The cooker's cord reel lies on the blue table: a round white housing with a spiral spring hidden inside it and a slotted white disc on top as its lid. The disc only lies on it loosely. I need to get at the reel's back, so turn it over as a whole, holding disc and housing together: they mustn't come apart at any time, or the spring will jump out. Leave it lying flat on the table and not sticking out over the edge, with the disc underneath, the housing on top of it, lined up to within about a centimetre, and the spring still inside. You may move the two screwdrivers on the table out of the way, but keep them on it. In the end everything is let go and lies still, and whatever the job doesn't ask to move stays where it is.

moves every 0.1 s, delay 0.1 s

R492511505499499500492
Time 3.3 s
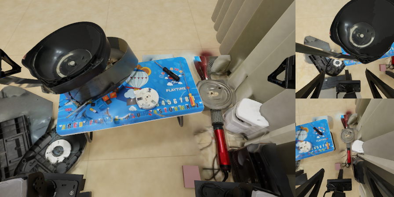C562 R588573303502589546600502492092 L410572313503588547600498497092

R483523510498497500492
R480527512498497500500
R478527511499498500491
R478526512499499500491
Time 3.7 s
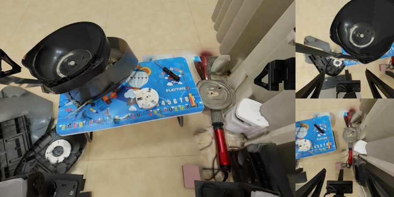C562 R582582308499590544600502498080 L410572313503588547600498497092

R476528512499499500500
R484518508
R484521508499501500490
R481525512499500500490
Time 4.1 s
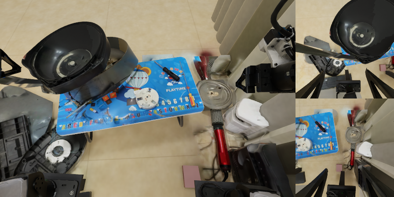C562 R576590311498590543600502501071 L410572313503588547600498497092

R476532514497499500495
R482526509497500500500
R483526510497500500491
R481526512499499500491
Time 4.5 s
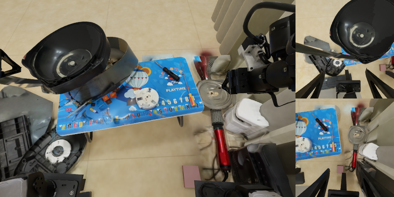C562 R570598315497591540600502504064 L410572313503588547600498497092

R476532514498498500495
R482527509497499500500
R482526509497500500490
R481527512498500500491
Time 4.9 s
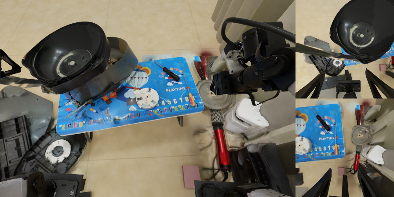C562 R563608320495592538600502508053 L410572313503588547600498497092

R476533514498498500500
R482527509
R483527508497499499492
R483527510498499499492
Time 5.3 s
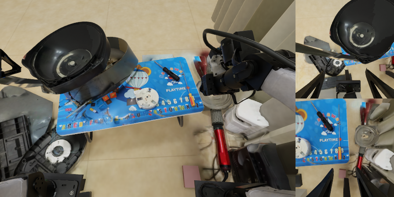C562 R557616324494593536599502511047 L410572313503588547600498497092

R482531510
R486528506
R491523504
R494519503500501500500
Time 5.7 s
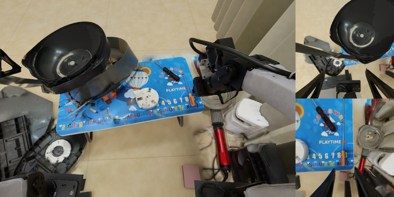C562 R552625327494594535599502513041 L410572313503588547600498497092

R496519502
R496517501
R496515500
R496512500
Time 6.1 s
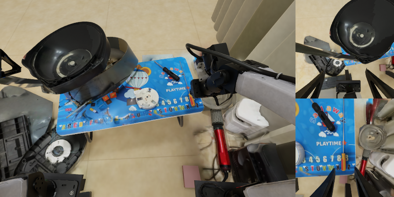C562 R552630328494594535599502512041 L410572313503588547600498497092

R496512500
R496512501
R496512500
R496509500
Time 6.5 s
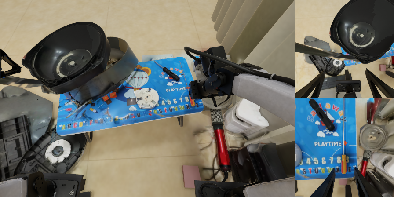C562 R552633329494594535599502513041 L410572313503588547600498497092

R496506499
R497504500
R497503500
R497503500
R497503500
R497503500
R497503500
R498503499
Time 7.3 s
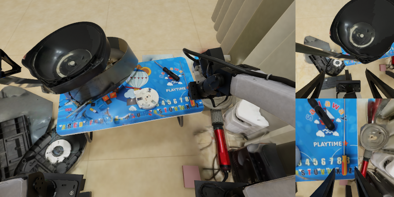C562 R551634329494594535599502512041 L410572313503588547600498497092

R499502499
hold
hold
hold
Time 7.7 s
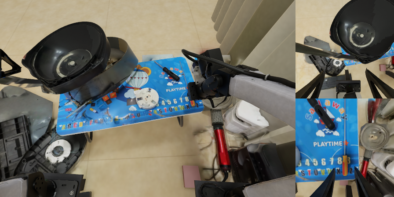C562 R551635328494594535599502512041 L410572313503588547600498497092

R500509501
R500515501499501500500
R501518499
R501515498
R501511500
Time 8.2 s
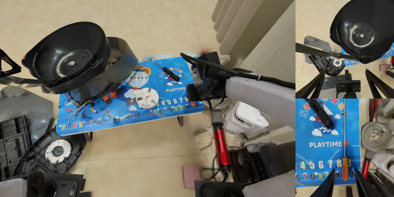C562 R551639329495594534599502511041 L410572313503588547600498497092

R501509500
R501509499
R501509499
R501509499
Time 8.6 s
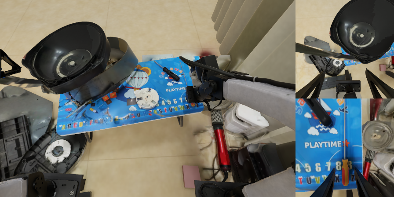C562 R551642329494594534599502511041 L410572313503588547600498497092

R501508499
R501505499500501500460
R501502500500501500460
R501500500500501500484
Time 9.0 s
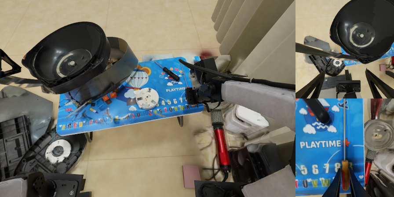C562 R551645329495594534599502511017 L410572313503588547600498497092

R500500500500500500484
R500500500500500500484
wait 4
R500477500503500500490
R500453500506500501490
R490437500509502502490
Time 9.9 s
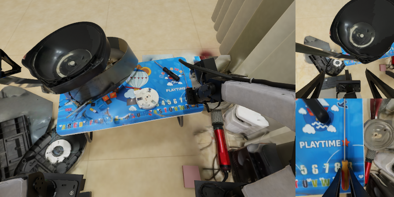C562 R551643326496595531599501511017 L410572313503588547600498497092

R478426508514504504490
R464441511514507506490
R460462507510509507490
R459479501506511507490
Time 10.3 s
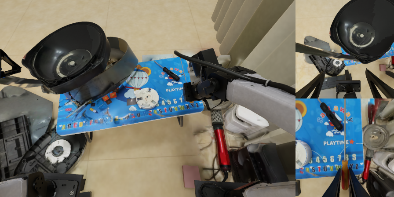C562 R543630326494592539600502510017 L410572313503588547600498497092

R459484501505513507490
R459486502504514507490
R459489502504514507490
R473489504503512505490
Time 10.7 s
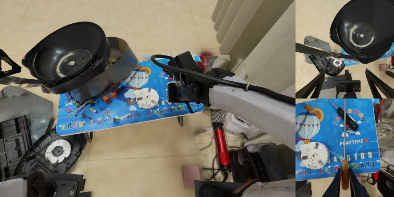C562 R527629323492591541600508501017 L410572313503588547600498497092

R472489504504512505490
R468488505504512506490
R459489502504512506490
R469489503503510505490
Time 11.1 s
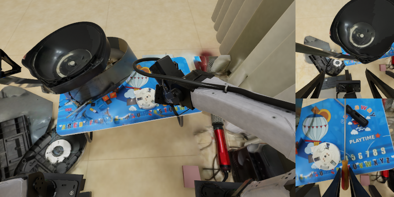C562 R516629321493590542599511492017 L410572313503588547600498497092

R470489504504511506490
R467489505504512506490
R459490502504512506490
R469490503504509505490
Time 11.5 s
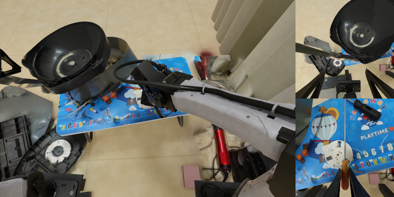C562 R504630320493590543598515485016 L410572313503588547600498497092

R470489503504510506490
R467488504504511506490
R461489503504511506490
R458491501504511506490
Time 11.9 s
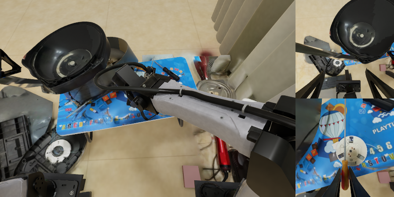C562 R493630318493589545596519478016 L410572313503588547600498497092

R458491501504512507490
R467490504504511506490
R471500504501510504490
R476508505499508502490
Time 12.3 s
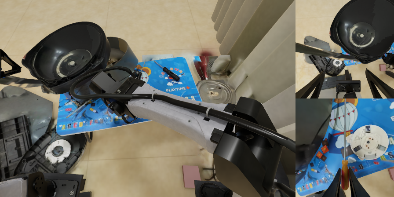C562 R481632317493589545593522470016 L410572313503588547600498497092

R480510505499507502490
R488512504498504500490
R492508505498502500490
R494507506498501500490
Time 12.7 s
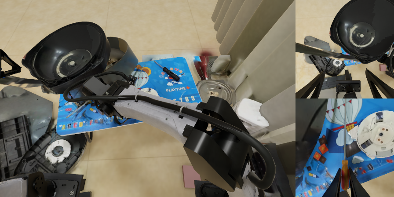C562 R477639317497591542592519465016 L410572313503588547600498497092

R496506505498500500490
R497504505498500500490
R497502506
R496499507
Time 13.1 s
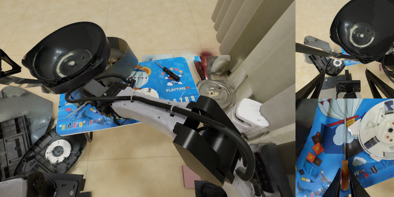C562 R477643316499592539592516465016 L410572313503588547600498497092

R497498507
R497499507
R497501508
R499502506
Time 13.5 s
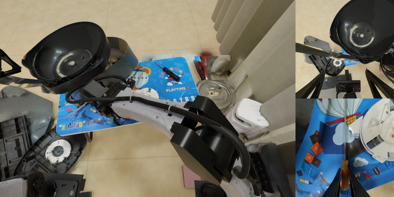C562 R476644316498592539592517465016 L410572313503588547600498497092

R501502505499501500521
R502501504499501500521
R501500505499501500517
R502501504
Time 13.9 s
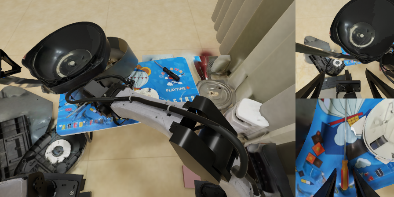C562 R476644317498592540592518465036 L410572313503588547600498497092

R502501504
R502501504
R502501504
R501501503
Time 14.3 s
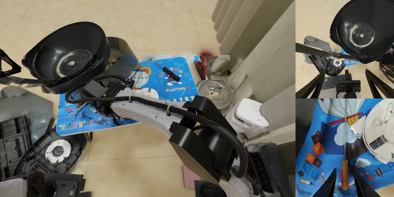C562 R476645317498592539592517465036 L410572313503588547600498497092

R500500502
hold
R500500502
R500500502
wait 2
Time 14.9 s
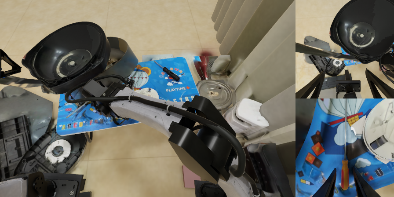C562 R475645317498592539592517465036 L410572313503588547600498497092

hold
hold
hold
hold
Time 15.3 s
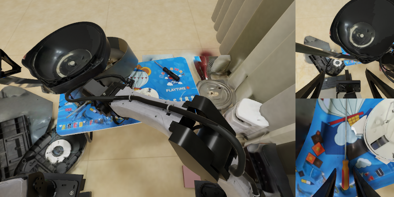C562 R475645317498592538592517465036 L410572313503588547600498497092

hold
R501482501
R501463501
R502446507502497501500
R502437512504494503500
R514448520504487502500
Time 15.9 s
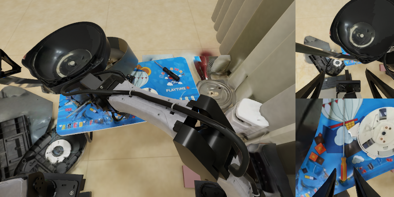C562 R478637317502594535593511465036 L410572313503588547600498497092

R522457527505481503500
R520464523505482503500
R526474519503479499500
R526481517502476498500
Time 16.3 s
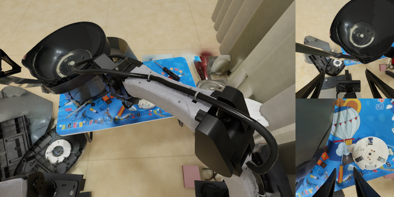C562 R485631326496593537596514475036 L410572313503588547600498497092

R519483511502478498500
R523480515503478499500
R524478518504476499500
R520477514504479500500
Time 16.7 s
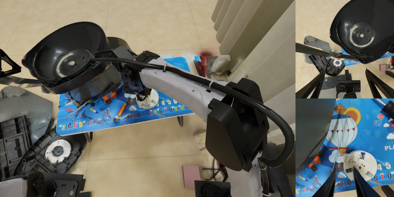C562 R493632333492594534599511493036 L410572313503588547600498497092

R522477516504478499505
R523478517504475499505
R518479513504478500500
R521479516504477500500
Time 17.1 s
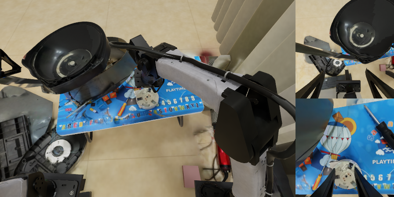C562 R502632340489594532599508510041 L410572313503588547600498497092

R522479518504475500500
R516478515504478500500
R518478519505477500500
R518480522505475500500
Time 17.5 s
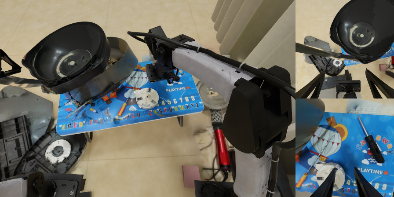C562 R512630348484594530595506529041 L410572313503588547600498497092

R513485517504478500500
R518492520503477499500
R519496520502475498500
R512495516502479499500
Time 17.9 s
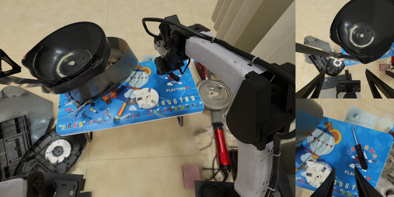C562 R519628354481594528589505545041 L410572313503588547600498497092

R514495517503479499500
R512494517503479500500
R509495516503481500500
R506503511503486501500
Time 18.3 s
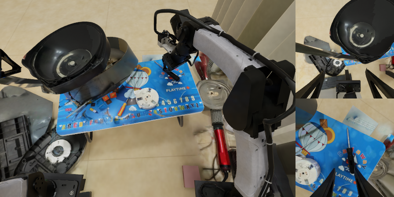C562 R527629361478595524580503560041 L410572313503588547600498497092

R499507506503490501500
R494509503502492501500
R494511500501494501500
R496513498500495501500
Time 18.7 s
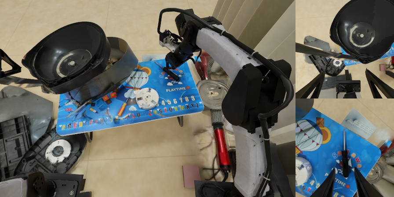C562 R528631364477594525576501565041 L410572313503588547600498497092

R497512497499496501500
R498511497499496501500
R498511498499497501500
R498511498499497501500
